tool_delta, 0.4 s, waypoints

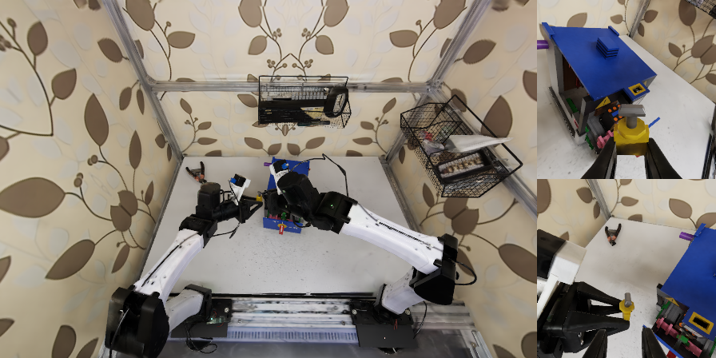R -1 574 406, -53 54 65, 84 27 47, 27. L -45 654 424, 80 35 48, 59 -36 -72, 25. Camera 889, -1 78 63, 100 1 0

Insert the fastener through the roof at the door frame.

R501501499500500500499 L520521496492508509475
